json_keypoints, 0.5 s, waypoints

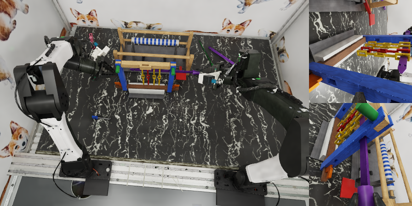R 383 -108 179, 33 87 -37, 72 2 69, 17. L 373 226 143, 7 -88 -47, -9 -48 88, 0. Camera -33 35 801, 40 3 -92, 8 -100 1
{"right": {"points": [343.4, -212.0, 222.9, 369.9, -108.2, 165.8, 396.3, -107.4, 191.3]}, "left": {"points": [365.0, 332.0, 199.7, 372.2, 221.7, 151.9, 373.9, 231.2, 134.4]}}

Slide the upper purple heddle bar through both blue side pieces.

{"right": {"points": [344.4, -196.7, 220.8, 377.1, -92.7, 169.5, 391.6, -92.4, 183.3]}, "left": {"points": [365.0, 332.2, 199.6, 372.1, 221.9, 151.8, 373.9, 231.4, 134.3]}}
